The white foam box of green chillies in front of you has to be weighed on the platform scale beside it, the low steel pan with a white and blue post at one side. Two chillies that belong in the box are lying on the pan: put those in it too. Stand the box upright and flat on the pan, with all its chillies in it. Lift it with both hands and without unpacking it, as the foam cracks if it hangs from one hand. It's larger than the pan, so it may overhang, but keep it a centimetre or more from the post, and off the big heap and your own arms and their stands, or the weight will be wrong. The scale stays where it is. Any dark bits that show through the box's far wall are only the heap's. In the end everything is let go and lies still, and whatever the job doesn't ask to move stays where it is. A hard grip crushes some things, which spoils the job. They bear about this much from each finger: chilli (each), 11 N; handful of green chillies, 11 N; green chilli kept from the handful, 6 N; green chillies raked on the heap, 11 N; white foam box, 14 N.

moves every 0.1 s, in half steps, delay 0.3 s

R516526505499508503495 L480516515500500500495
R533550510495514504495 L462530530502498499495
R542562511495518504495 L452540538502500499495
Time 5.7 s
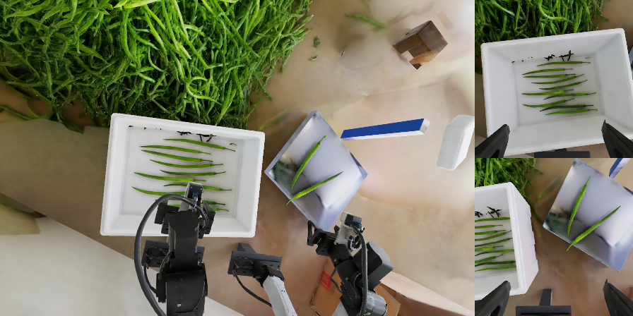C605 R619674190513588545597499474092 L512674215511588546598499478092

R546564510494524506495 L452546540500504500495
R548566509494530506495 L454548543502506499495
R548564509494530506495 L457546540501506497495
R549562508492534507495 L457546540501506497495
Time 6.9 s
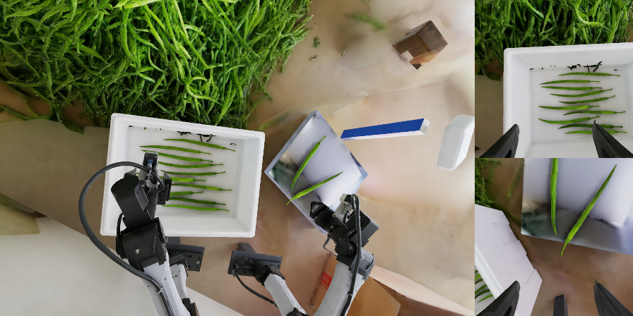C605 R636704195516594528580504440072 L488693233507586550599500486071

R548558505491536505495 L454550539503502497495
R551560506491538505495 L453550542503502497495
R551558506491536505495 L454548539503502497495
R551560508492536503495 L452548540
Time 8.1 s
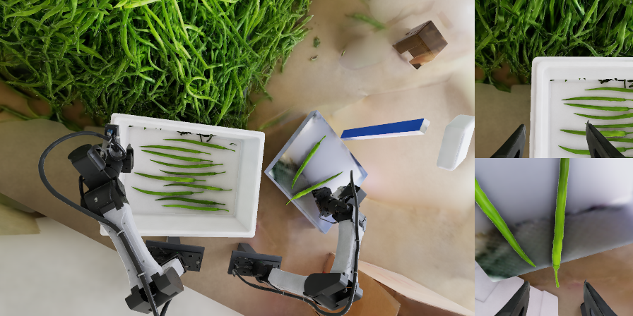C605 R653739197511599505544499410051 L463719252506585552600499490059

R532522514506504492500 L484516522509504501500
R523524505501502496500 L488522515506504498500
R516526499 L492526507
R513526495 L493528504
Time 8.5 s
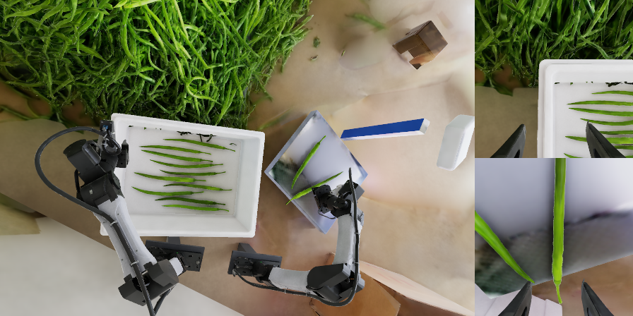C605 R656745199512599505540500408047 L460723256505584553600500490059

R513526495 L495528504
R513524494 L495530504
R513524494 L497530503
R513522494 L496528501
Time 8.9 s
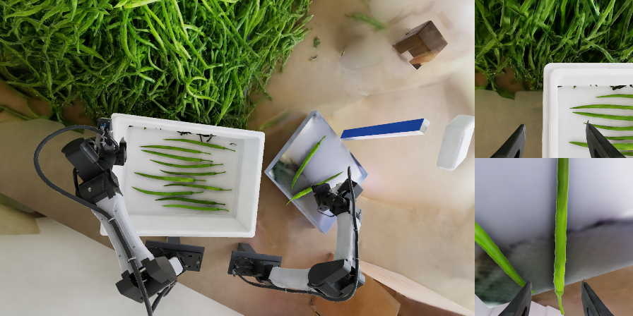C605 R658748200513599506540500408047 L458725257505584555600501490059

R511516494 L498522501
R511512494 L498516501
R509508495 L500512500
R509508495 L500512500
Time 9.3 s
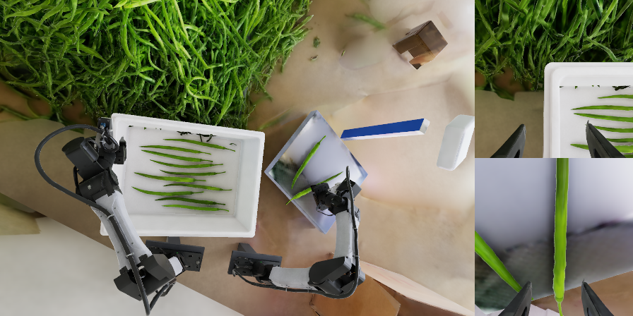C605 R658750200512599506539500408047 L458728258505584555600501490059

R511508494 L500512500
R511508494 L500512500
R509506495 L500510500
R505504496 L500506500
hold
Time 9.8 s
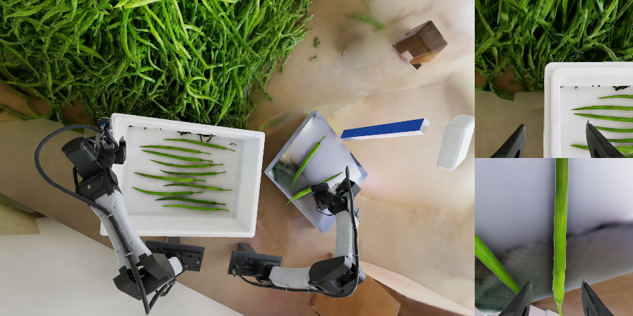C605 R658751200513599506539500408047 L458728258505583555599500490059

hold
hold
hold
R506518504500500500495
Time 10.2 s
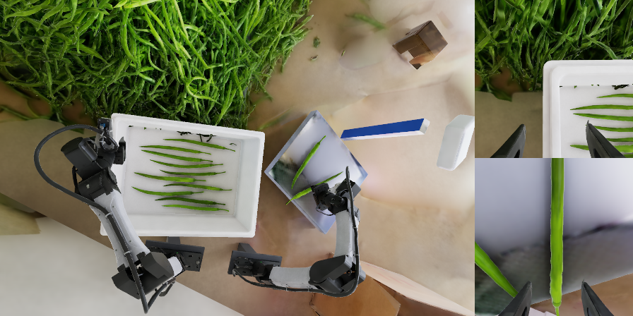C605 R659751200513599505539499408047 L458730258507583555599499489059

R511532507500500500495
R510538505500498500495
R507524502500498500495
R503516501500500500495
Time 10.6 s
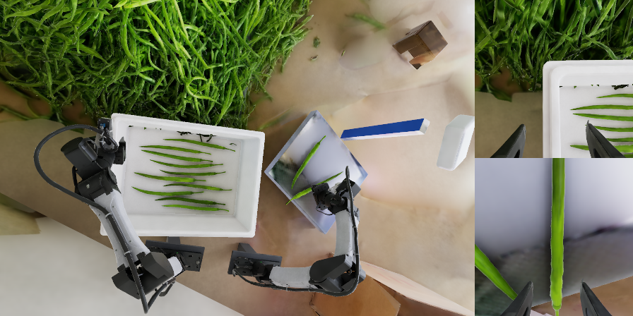C605 R660753200514599505539499408044 L458729258507583555599499488059

R501516502500500500495
R498520501500500500495
R497520499499500503495
R498518501
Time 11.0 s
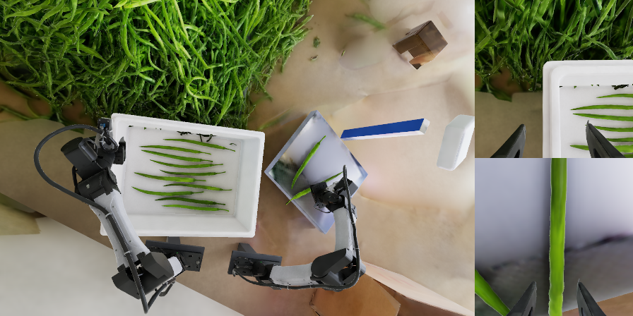C605 R661757201514599505540499408038 L458729258507583555599499488059

R499516503
R501512504
R499508503502500499495
R498506501502500499495
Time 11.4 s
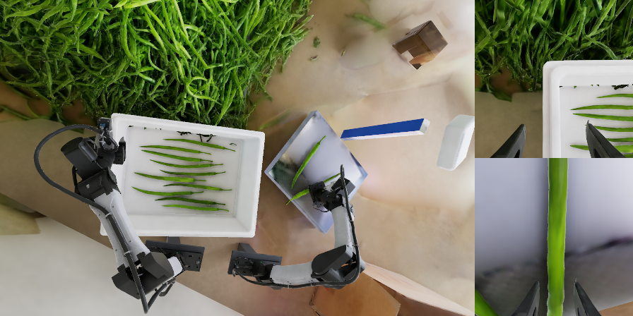C605 R661761200513599504540499408032 L458729258507583555599499488059

R497504499500500500495
R498500501500500500495
R499498503500500500495
R499498503500500500495
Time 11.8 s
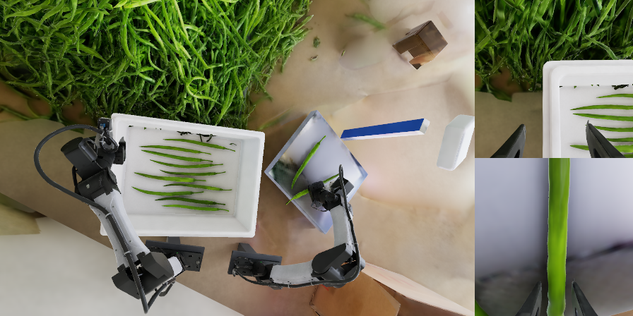C605 R661763200514599505540499408027 L458730258507583555599499488059

R499498503500500500495
R499498503500500500495
R499498503500500500495
R499498503500500500495
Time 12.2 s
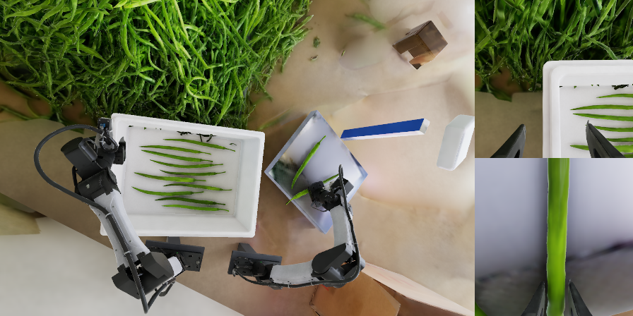C605 R661763200514599505540499408020 L458730258507583555599499488059

hold
hold
hold
hold
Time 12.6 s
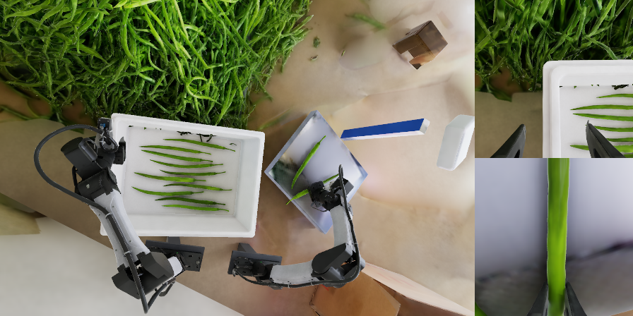C605 R661763200514599505540499408014 L458730258507583555599499488059

R486458503
R470420504
R443394513
R430376537513500489500
R413380536516500490500
R402398521511502494500
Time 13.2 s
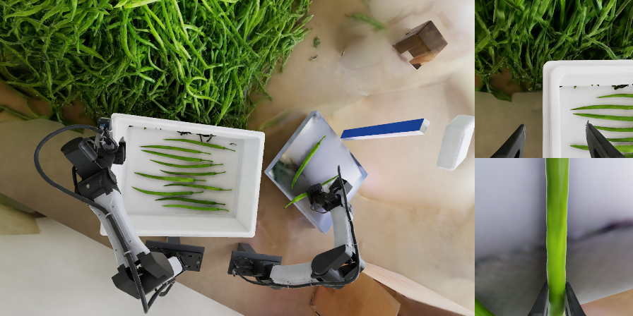C605 R656760197509600499540495408014 L458730258507583555599499488059

R398410512507500496500
R398410512505498496500
R434434510507500496500
R474456511509504495500
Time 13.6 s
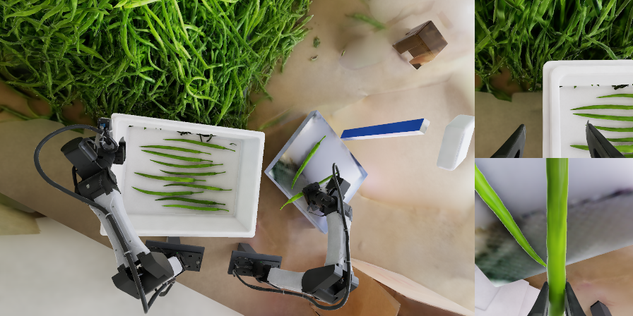C605 R642743202512599502543497410014 L458730258507583555599499488059

R498474507509506495500
R502476506507504496500
R502478506508502497500
R502478506508502497500
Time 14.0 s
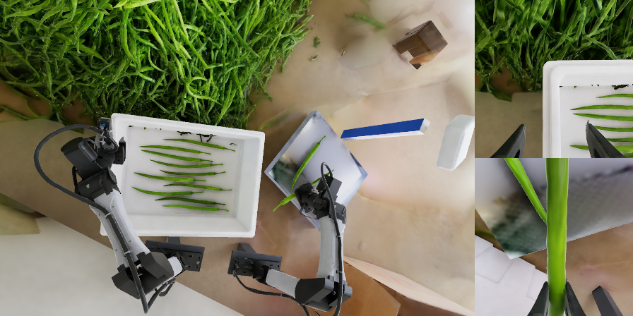C605 R631736202512599502545496411014 L458730258507583555599499488059

R502478506508502497500
R499482504506500498500
R499490504
hold
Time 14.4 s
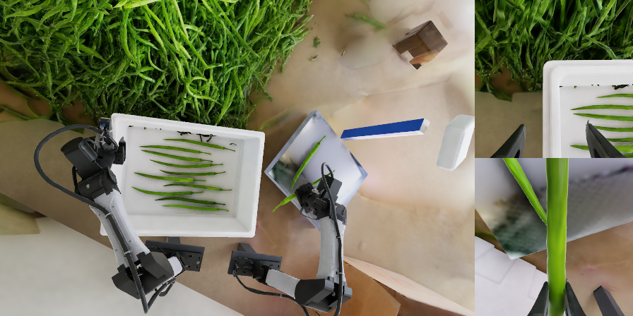C605 R632735203513599503544497410014 L458730258507583555599499488059

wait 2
R462476507502496499500
R425454509502490499500
R408444517504488499500
R418448520508490497500
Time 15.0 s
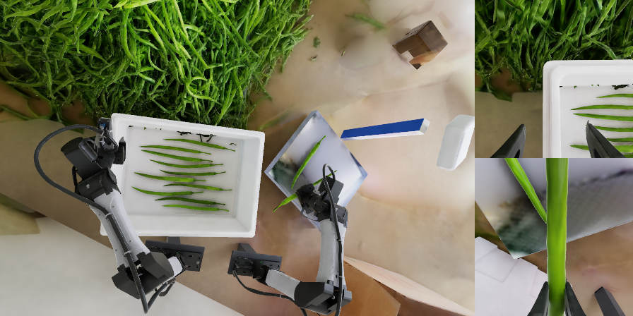C605 R631734203513599504544498410014 L458730258507583555599499488059

R429460516506494498500
R427472510501494497500
R424474513503494497500
R422476514504494499500
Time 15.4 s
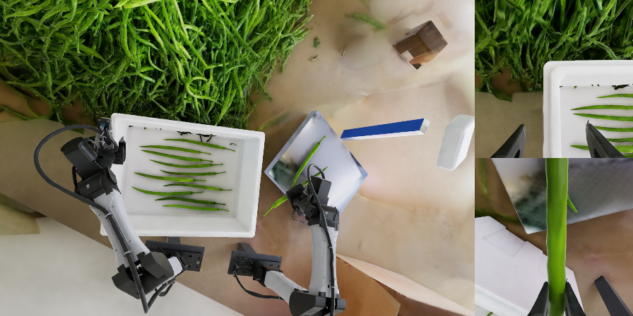C605 R616726204513599505551498414014 L458729258507583555599499488059

R422480514504494499500
R422484514504494499500
R422488512504494499500
R421494510502494499500
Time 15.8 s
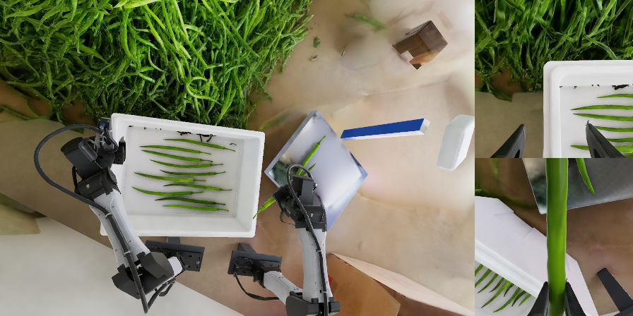C605 R602722205513599506557497418014 L458729258507583555599499488059

R421498510501494497500
R422502512499494498500
R420510513499494498500
R420516513497494497500
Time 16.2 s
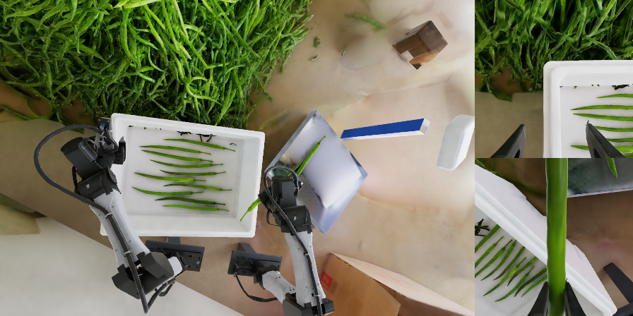C605 R588720207512599509563499422014 L458729258507583555599499488059

R419518511495494498500
R420522513495494498500
R422528512497494497500
R422532512496494495500
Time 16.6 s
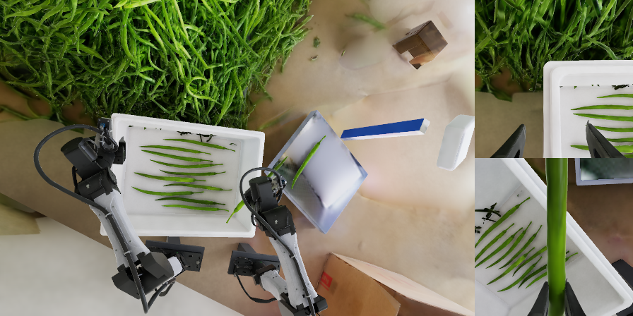C605 R574718208511599511568500427014 L458729258507583555599499488059

R427546510496496495500
R434560512497496497500
R441570512497496497500
R456584509496498495500
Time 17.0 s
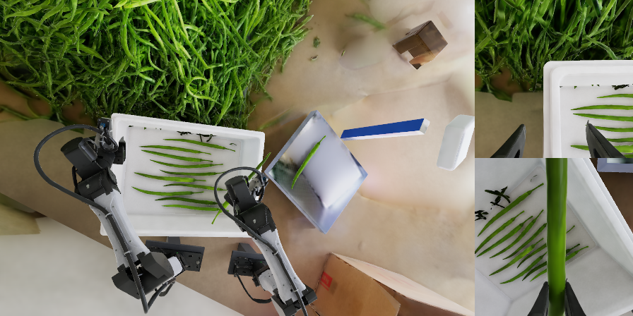C605 R559720209511599511572500431014 L458729258507583555599499488059

R470596504496498495500
R484606495494498494500
R499618485489498491500
R506622481489500491500
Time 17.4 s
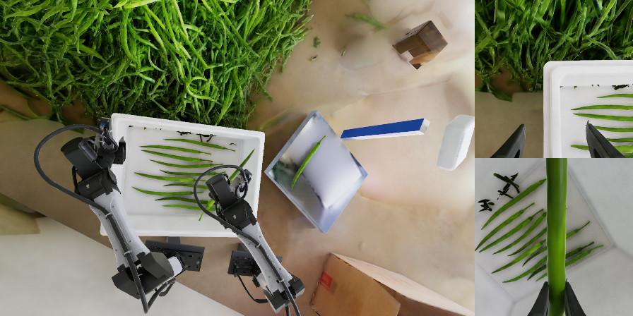C605 R549728212509599514574503433014 L458729258507583555599499488059

R511622482489500491500
R512622479489500491500
R512622479489500491500
R514620474489500491500
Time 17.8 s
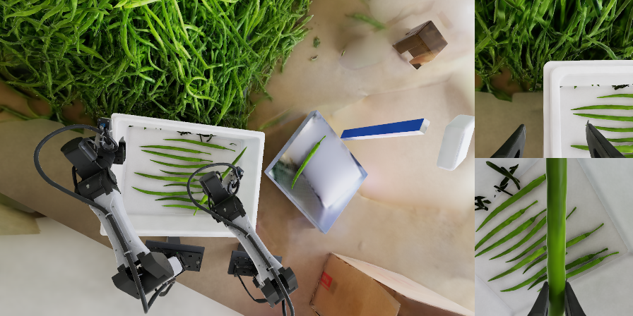C605 R546742214508599515575504433014 L458729258507583555599499488059

R514620474489498491500
R516620473489498491500
R516614471489498491500
R517592471489498491500
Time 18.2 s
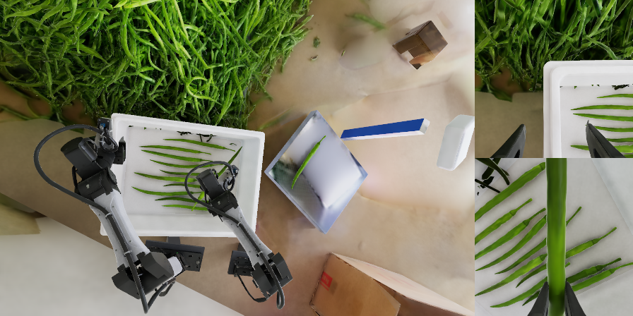C605 R546757214508599515574504433014 L458729258507583555599499488059

R517580471489498491500
R514572474491498492500
R516574473491498492500
R519572468489498491500
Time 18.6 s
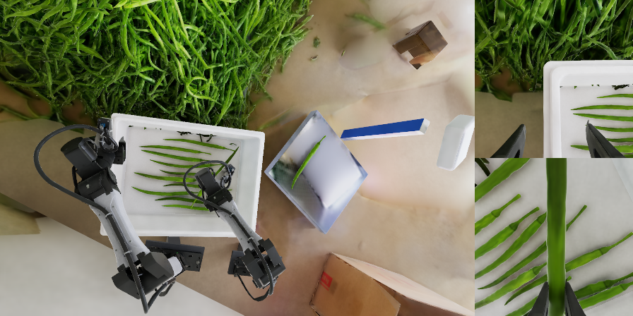C605 R546769214509599514574503433014 L458729258507583555599499488059

R519564468489498491500
R517558471490498491500
R516554471491498492500
R517554471491498492500
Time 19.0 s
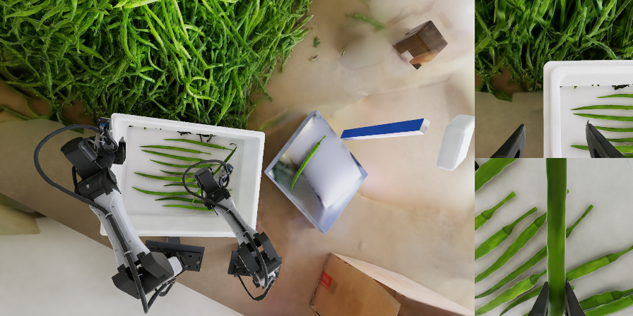C605 R546775214509599514574503433014 L458729258507583555599499488059

R517554471491498492500
R519554470491498492500
R519548468491498492530
R519542468489498491530
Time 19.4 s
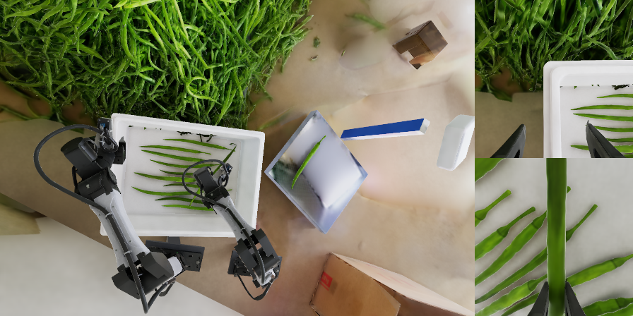C605 R546778214509599514574503433014 L458729258507583555599499488059

R519538468489498491515
R517538471491498492500
R518536473491498492500
R517534471491498492500
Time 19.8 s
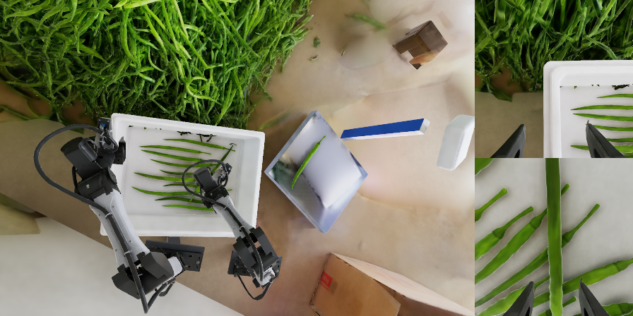C605 R546780214509599514574503433043 L458729258507583555599499488059

R516530473491498492500
R509518484494498496500
R504508494
hold
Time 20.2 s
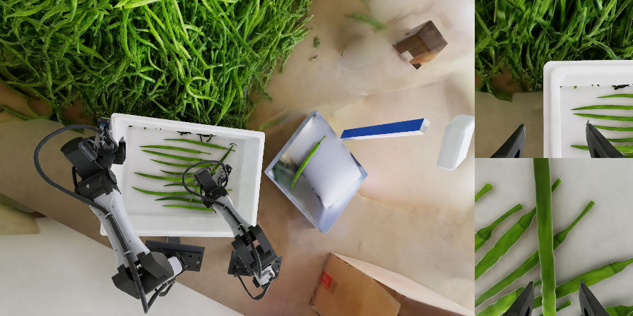C605 R547783212511599511574499433043 L458729258507583555599499488059

hold
R507458502
R514414504
R526376514
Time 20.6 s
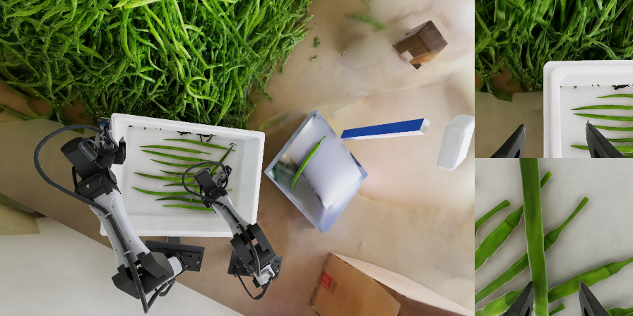C605 R548784210512599510575497434043 L458729258507583555599499488059

R529350536513502508500
R542348543513502508500
R553358537510502505500
R550362536510498505500
